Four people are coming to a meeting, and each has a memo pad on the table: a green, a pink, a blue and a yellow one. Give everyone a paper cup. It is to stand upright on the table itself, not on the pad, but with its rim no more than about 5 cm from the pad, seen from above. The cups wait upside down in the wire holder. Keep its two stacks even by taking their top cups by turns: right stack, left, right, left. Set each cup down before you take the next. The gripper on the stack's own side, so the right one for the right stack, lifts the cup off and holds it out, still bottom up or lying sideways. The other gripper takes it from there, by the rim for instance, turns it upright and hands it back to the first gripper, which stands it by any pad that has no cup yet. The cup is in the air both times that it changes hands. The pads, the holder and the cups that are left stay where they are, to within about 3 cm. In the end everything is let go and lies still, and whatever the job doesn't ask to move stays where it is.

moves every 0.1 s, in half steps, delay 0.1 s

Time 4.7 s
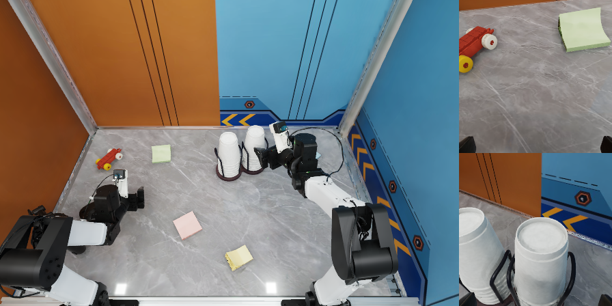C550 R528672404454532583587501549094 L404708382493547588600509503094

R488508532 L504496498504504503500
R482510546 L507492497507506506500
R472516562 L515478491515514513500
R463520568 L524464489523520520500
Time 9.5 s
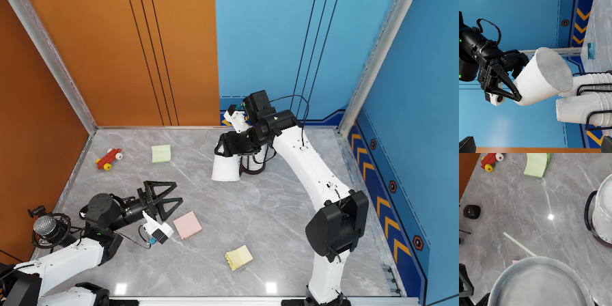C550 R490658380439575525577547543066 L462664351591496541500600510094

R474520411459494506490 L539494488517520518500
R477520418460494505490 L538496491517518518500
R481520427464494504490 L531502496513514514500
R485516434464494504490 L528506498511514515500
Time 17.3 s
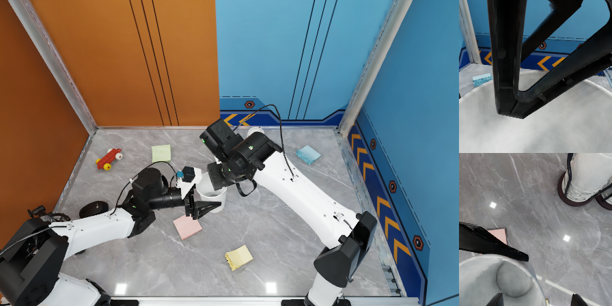C550 R491658360480587545592501539053 L488668354598511519520497402079

R493482528522508510500 L498492505
R494486525519508509500 L498492505
R497488521519508507500 L498492505503496496490
R496486520518508505500 L497492504
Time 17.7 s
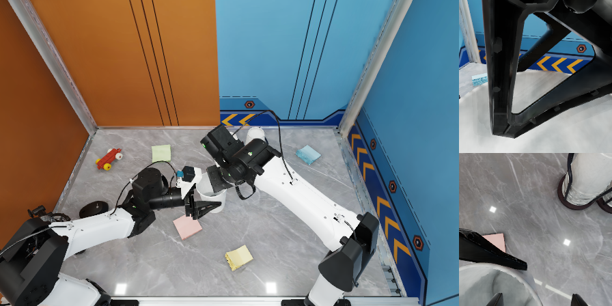C550 R491660361479586546592502539053 L488668354598511519520497402079

R496480520518506505500 L497492504
R498480519516506506500 L497492504503496496490
R500484518516508506500 L497492504505496496490
R500482518516508506500 L497492504505496497490
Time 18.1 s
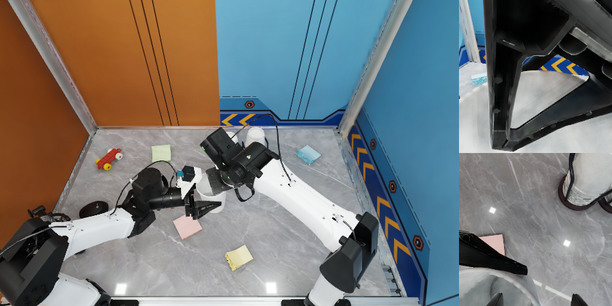C550 R490662361479586547592502539053 L488668354598511519520496402079

R500478518516506506500 L499492503505498497490
R499472521516506506500 L499494503
R500470518516506506500 L499492503
R500470518516506506500 L497492504505496497490
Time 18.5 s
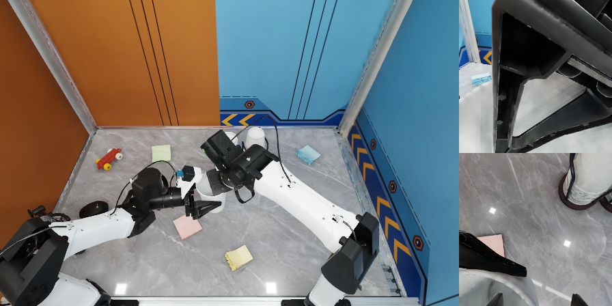C550 R490663361478585547592502539053 L488668354598511519520496402079

R501470517515506504500 L497494504505496497490
R501472517515506504500 L497494504
R501472517515506504500 L499494503
R501472517515506504500 L499494503
R501472517515506504500 L499492503
R501472517515506504500 L497492504
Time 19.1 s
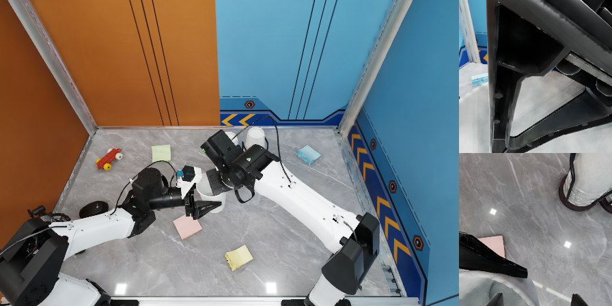C550 R490663361478585548592502539053 L488668354598511519520496402079

R502474514512506503500 L497492504
R501482511508504503500 L497494504
R498492505 L497494504
R497494504 L497494504
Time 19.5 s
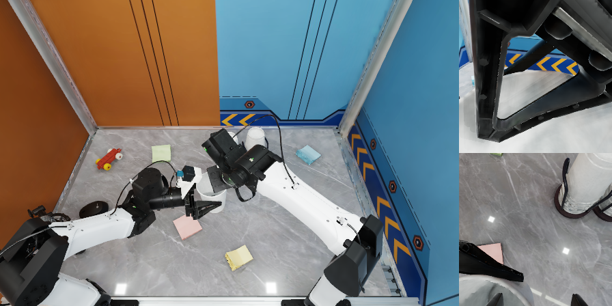C550 R491660363478582553593501537053 L488668354598511519520496402079

R497496504 L497494504
R497496504 L497492504
R499496503 L496494502
R499496503
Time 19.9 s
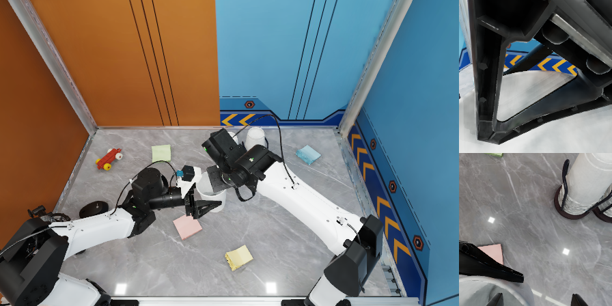C550 R490660363478582553593501537053 L488667354598510520520497402079

R499496503
R499496503
R499496503
R498496501
R499496503
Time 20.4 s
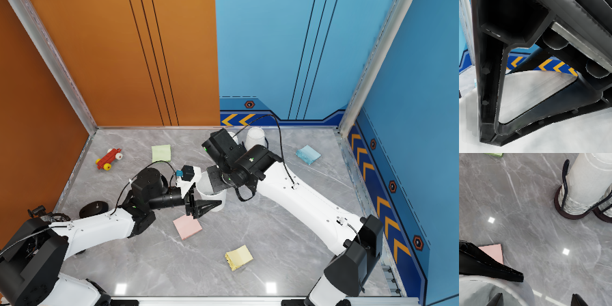C550 R490660363478582553593501537053 L488667354597509520521497402079

R498496501
R498496501
R498496501
R498496501
R498496501500502500460
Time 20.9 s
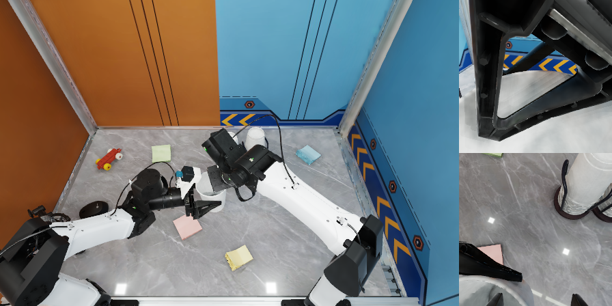C550 R491660363478582553593501537053 L488667354597509521521497402079

R498496501500500500460
R498496501500500500466
R503496505502502499486
R504496509502504499490
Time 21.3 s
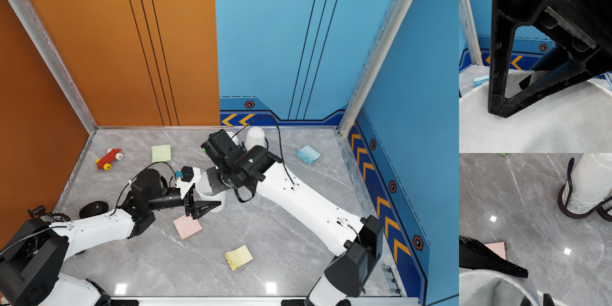C550 R490660361476582552592502539010 L488667354598509520520497402079

R503500516504508498492 L501498506
R504502518504510498492 L501500506
R504502518504510500492 L501502506
R504502518504510498492 L501502506498496501516
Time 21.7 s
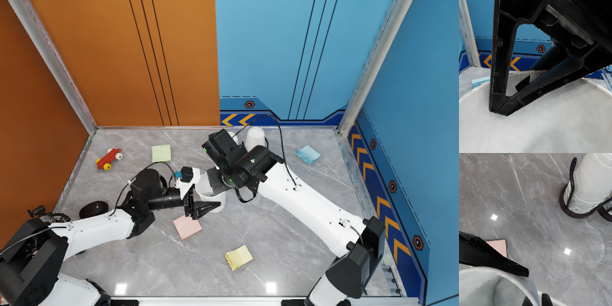C550 R490659361475582551591502541008 L488667353598509519519498402079

R504502518502510499493 L501500506498496501516
R505502520503512501494 L501500506498498501511
R501504515502506499494
R499504512500504500494 L504500498
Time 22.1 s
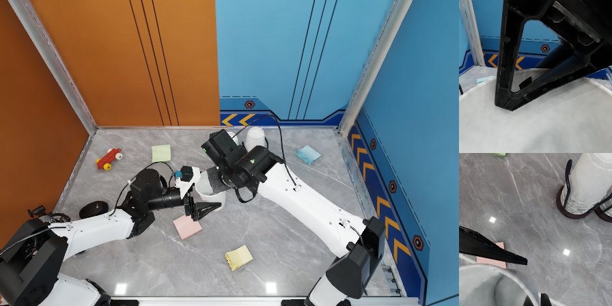C550 R490659361477581553592501538007 L488667354597509522522498402093

R498506510 L504500498
R498506510 L491500495
R498506510 L479498492
R500506509 L451498485
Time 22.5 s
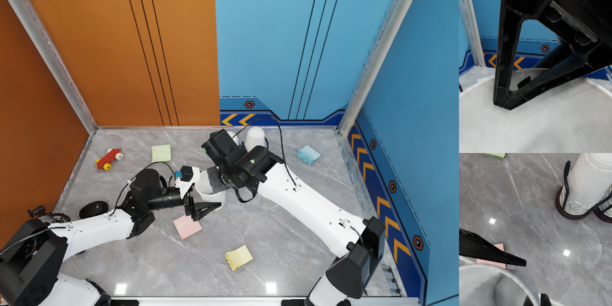C550 R490659361477581554593502538007 L487666354597508522522499402093

R501506511 L427504481
R501506511 L435510480495506503500
R516508521 L443512478493508503500
R533508533 L450516477492508506500
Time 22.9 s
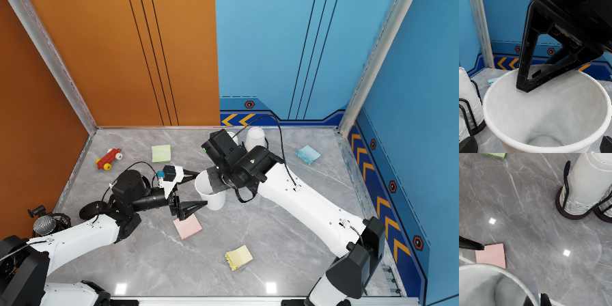C550 R490659362477581554593502537007 L477663354596506525526500403093

R555516547500500500494 L464522490490502507500
R567524548 L485522501490498507500
R561522540499492503494 L501524506488498508500
R554518541502490504494 L507528519488494508500
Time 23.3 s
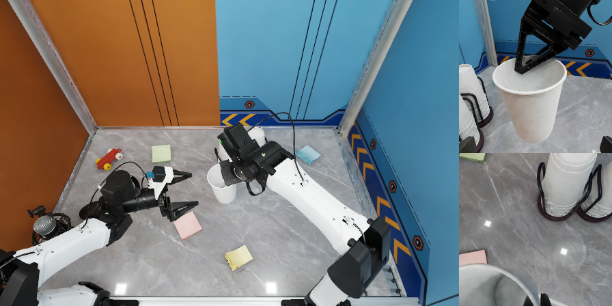C550 R500661369480582554595501532007 L472663353596507527527500404093

R551520542503488505494 L510524531488490508500
R553526543503488505494 L515520537491488509500
R554528545503488505494 L516516543491488509500
R554526545503486505494 L515514546493486508500
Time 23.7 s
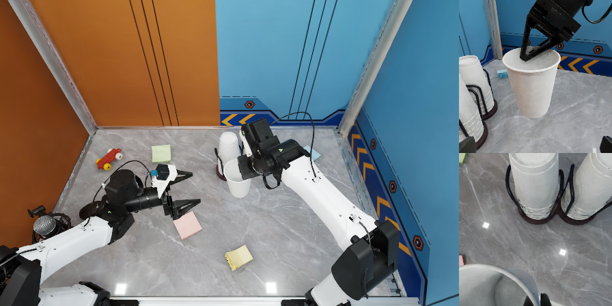C550 R512665376480581554595503531007 L472665356594511532532498405093

R552522544503486505494 L515516546493486508500
R553524546504486505494 L517520545491486509500
R553530546503486505494 L517518545491486509500
R551538547500486504494 L517516545492486506500
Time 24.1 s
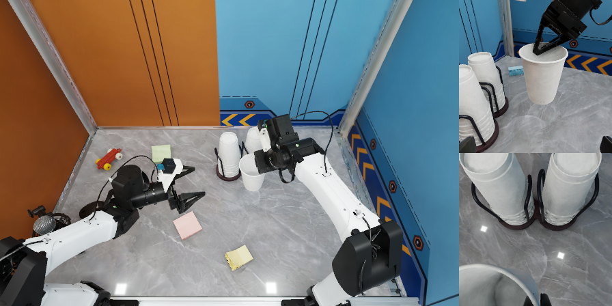C550 R525668384479580557595504531006 L474665363591514540541497409093

R552544551500486504494 L515518546492486506500
R552550551497486504494 L515518546490486507500
R552550549497486504494 L515516546492486506500
R552548549498486505494 L517516545492486506500
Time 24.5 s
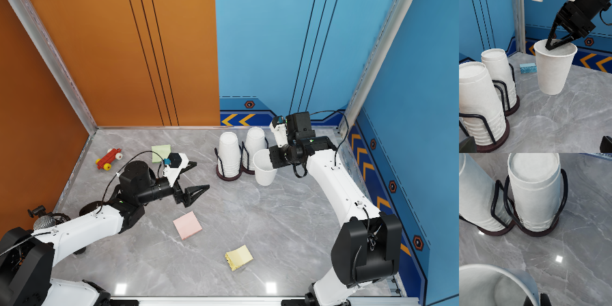C550 R535672391478579557595504531006 L476666368587516546547498412093

R552544551498486505494 L517518545490486507500
R553540552501486506494 L517520545488486508500
R555534556503488505494 L517520545489486505500
R556528558505488506494 L517520545489484505500
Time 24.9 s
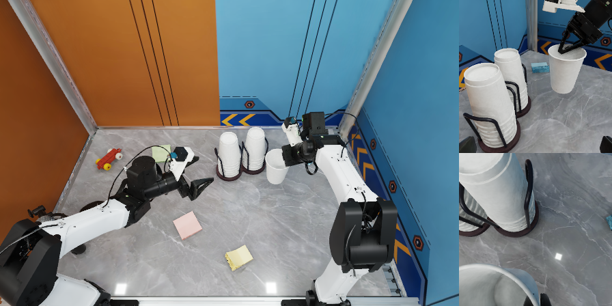C550 R546679397477580555595506531006 L478666374583518552554498416093

R553524557505488506494 L516524543487486506500
R556526558505486506494 L516522543487486506500
R558530557503486507494 L515520546489484505500
R556534553503488507494 L516522543489484505500
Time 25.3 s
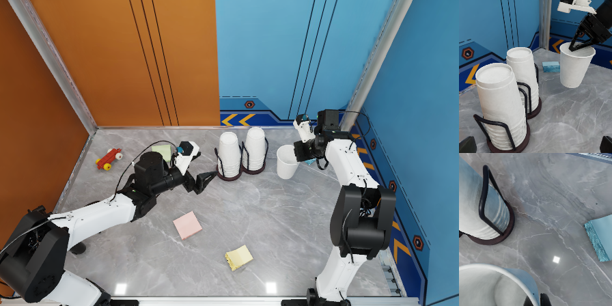C550 R557682405476579556595507531006 L480667380578521558560498420093

R557538551502488508494 L518526547487484506500
R556540549502488508494 L517526550488484508500
R545534543502488508494 L515524546487486506500
R536540534500488509494 L518528547488484508500
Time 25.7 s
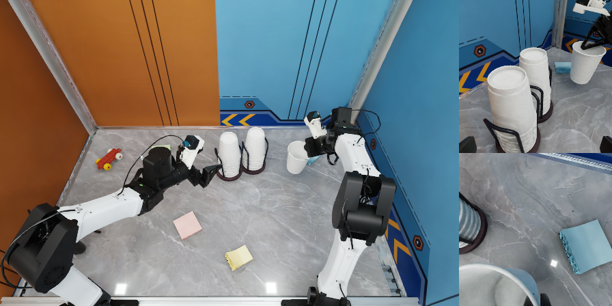C550 R568687414475578558595507532006 L482667386573523565567499425093

R528546527499488507495 L519530551488482508500
R513538518499488507494 L517530541487486506500
R506542508497490508494 L517532541487486506500
R498540505499492507494 L516534539487486506500
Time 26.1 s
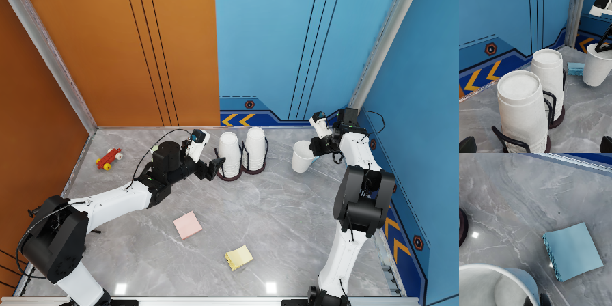C550 R573691417473578557594508533006 L484668392567526570572499431093

R496540506501492506494 L520532539489488505500
R497542504499492507494 L519532531489490505500
R495550498495492509494 L516534525489490505500
R494548496495494509495 L516530524489492505500
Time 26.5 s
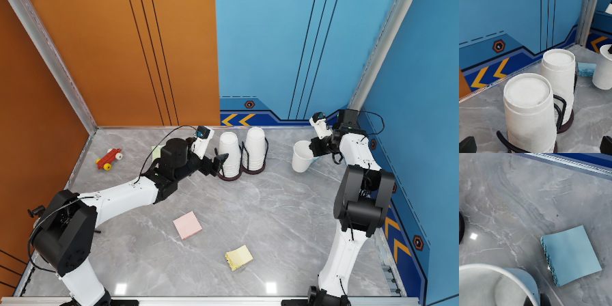C550 R573692419473576559594507534006 L485669397562528574577500436093

R496550495494494507495 L516530524491492504500
R496550495494494507495 L516530524490492502500
R496546497494494507495 L515532522490492502500
R496546495494494507495 L516532519490494502500
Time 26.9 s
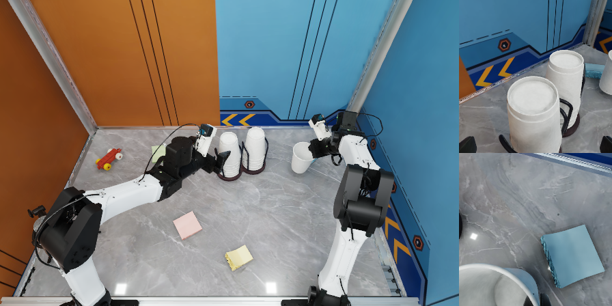C550 R573694419473576559594507534006 L487670399558529576580500440093

R496548495493494508495 L515530517491494504500
R495546494493494508495 L512528512491496504500
R495542494493494508495 L511526510490498502500
R495538494494494507495 L510528507492500502500
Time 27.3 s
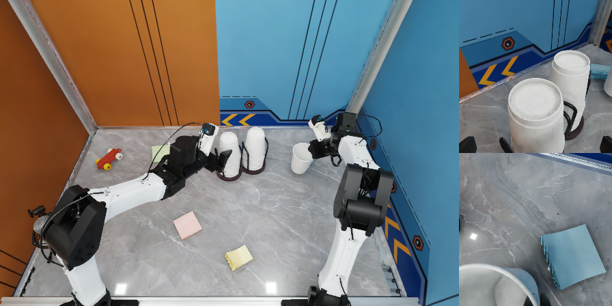C550 R573695419473576559594507534006 L487670401555531578582500442093

R495538494494494507495 L510528507492502502500
R495538494494494507495 L510528507492502502500
R497536493494494507495 L510528507492502502500
R495536494494494507495 L510528507492502502500
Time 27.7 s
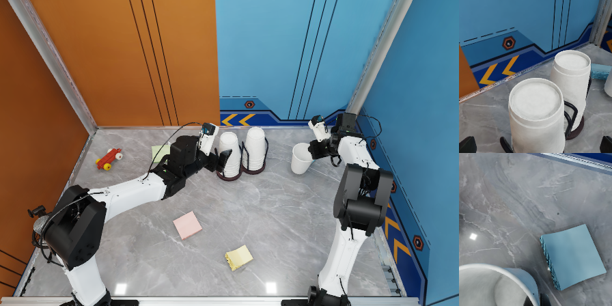C550 R573696419473576559594507534006 L487670401555531578582500443093

R494536492493494508495 L510528507492502502500
R494534492493494508495 L510528507492502502500
R496534491493494508495 L509524505492502502500
R496534491493494508495 L505514502
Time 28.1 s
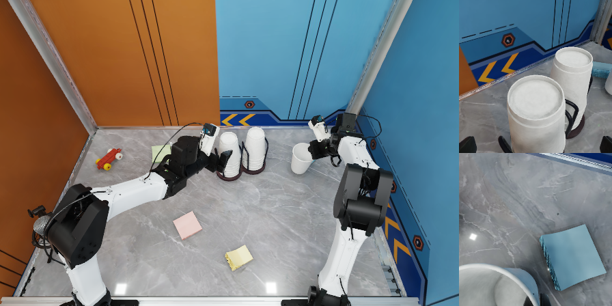C550 R573696419473576559594507534006 L488673402554533577582500443093

R494534492493494508495 L503502501
R494534492493494508495 L503496501
R494534492493494508495 L503496501
R496534491493494508495 L503496501
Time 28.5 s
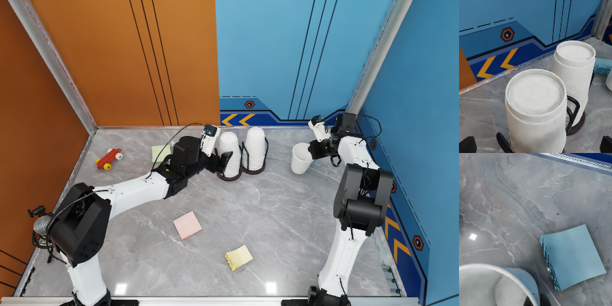C550 R573696419473576559594507534006 L488674402554534577582499443093

R494534492493494508495
R497532493494494507495
R497526493494496507495
R497524493496496506495
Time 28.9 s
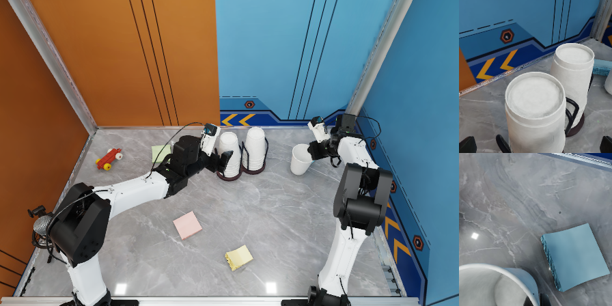C550 R573697419472576558593508535006 L488674402554534577582499443093

R497524493495496504495
R497524493495496504495
R497522495495496504495
R497522495495496504495
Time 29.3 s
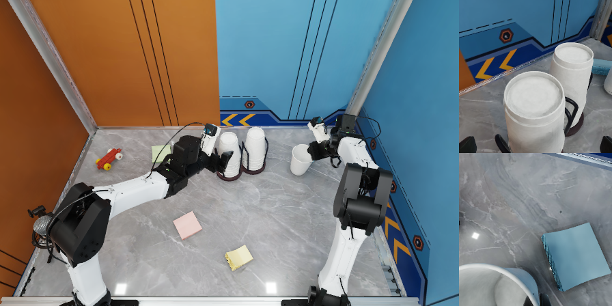C550 R573698419472576558593508535006 L488674402555534577582499442093

R497522495495496504495
R497522495495496504495
R497522495495496504527 L504506509
R497520495495496504527 L510512517
R497508495495498504520 L522522538
R497496495 L533528551
R498460496 L534522553
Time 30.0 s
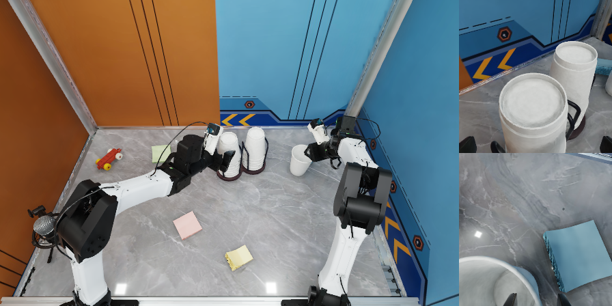C550 R573700418470577556593510536032 L492677407555535576581499442093

R501428502 L528518546
R503420505 L519508531
R501412502 L512502521
R498416492 L506502513
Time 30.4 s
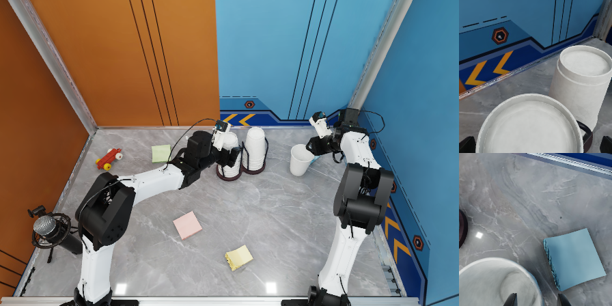C550 R573691420470576557593510536032 L496680413555534576581499442093

R498416490498498501500 L503504512
R491428485505494497500 L502506508501500502463
R482452475509488496500 L500506504501500502463
R468466460520480491540 L496506502501500502480
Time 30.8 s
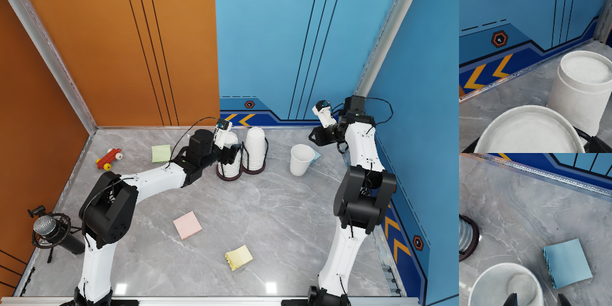C550 R573681420469575558592509538032 L497679414555534576581499442071

R456454452533474487540 L496506502499500503491
R447438452547470482540 L498506501501500502491
R444422466560468481523 L496506502501500502491
R438424472563466479514 L496490502
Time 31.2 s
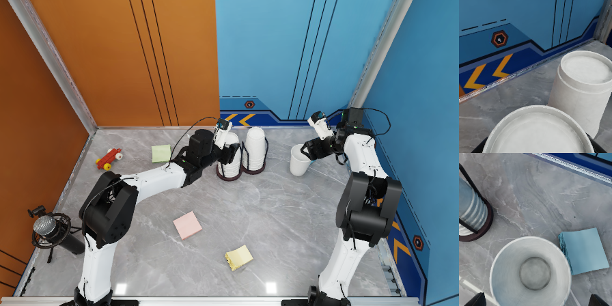C550 R568683410466573559588503547085 L497680414555534576581499442066

R434432473561464480500 L498476501
R441438477558468482500 L496446500
R449438480554470483500 L496418500
R455440484550474485500 L494404496
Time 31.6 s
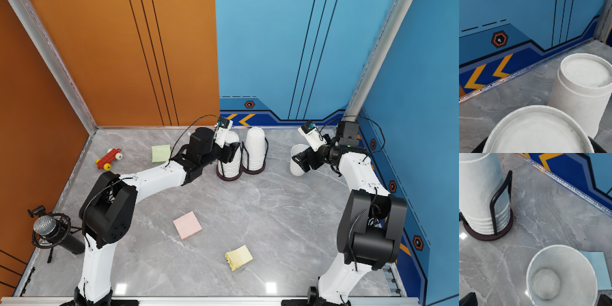C550 R559680402460561569578483560093 L498677415555535576581499442066

R457442483546476485500 L490388493
R455444479544476486500 L489372490
R453446476544476486500 L488354488507500497490
R466450483535482490500 L490374487508500494490
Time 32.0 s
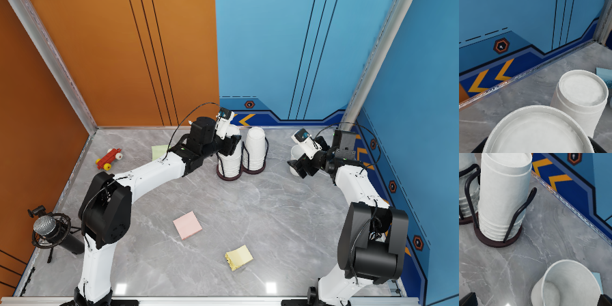C550 R554678398456553573571471564093 L498669416554538575581499442066

R462450480537480489500 L485376483506500495490
R458452476541478488500 L484390479499500498490
R455458470537480489500 L484406481
R448452465542476487500 L483422468488502497490
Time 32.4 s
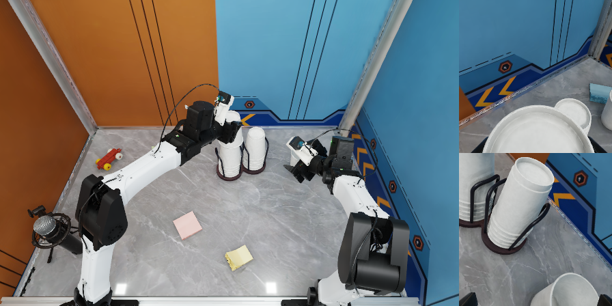C550 R549677394452546574563460566093 L498653415555535576581499442066

R445448462548472484500 L479454455473504499490
R439450454551470483500 L471478434460506499490
R436448453556468483500 L464482419453506498490
R438448452556468483500 L459494409448506498490
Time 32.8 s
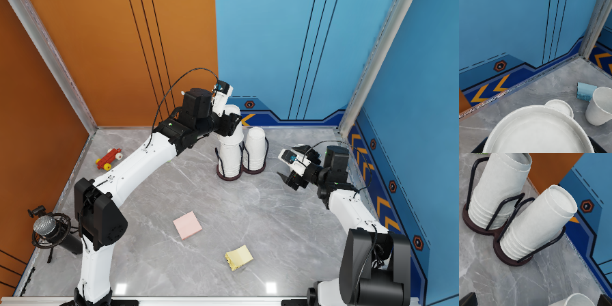C550 R541675387444537574552445566093 L498646411557543570580491441066

R438448452558468482500 L456492401446506497490
R437448450558466482500 L454492398447506496490
R436450448556466483500 L455498395447506496490
R438452447556468483500 L457510394449506495490
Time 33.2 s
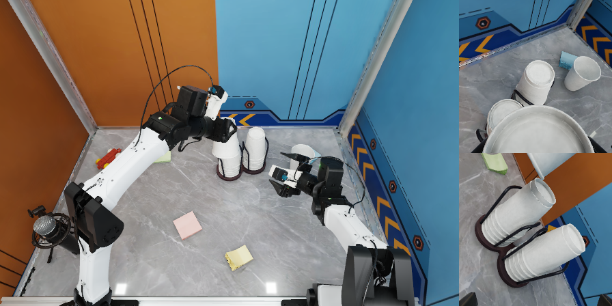C550 R532673379435526571536428560093 L494649399559560554578475443066

R440454447555468485500 L460520395448506493490
R457458460543478489500 L467514420463506495490
R458460462543478489500 L467522420461506496490
R454460458545478488500 L468526418458506495490
